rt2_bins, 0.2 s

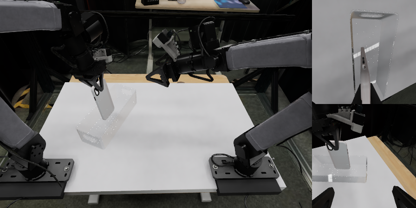R 270 -39 194, 32 85 -42, 93 -36 -2, 91. L 236 150 142, 1 -25 -97, -37 -90 23, 8. Camera -263 -19 556, 71 -4 -70, -3 -100 3

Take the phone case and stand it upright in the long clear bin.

0 128 128 128 128 128 128 1 128 128 128 129 127 128 255
